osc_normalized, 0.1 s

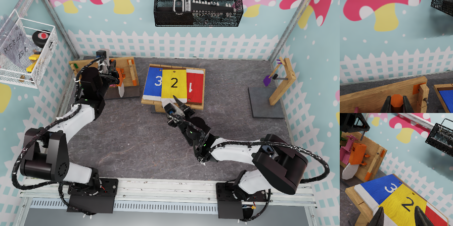R 296 -9 234, 87 50 1, 43 -77 47, 37. L 458 242 266, 98 -13 -12, -14 -99 -2, 14. Camera -139 -19 922, 48 2 -87, 4 -100 0

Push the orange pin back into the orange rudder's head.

[0.000, 0.000, 0.000, 0.000, 0.000, 0.000, 0.23, 0.002, 0.000, -0.016, -0.002, -0.001, -0.004, 0.75]
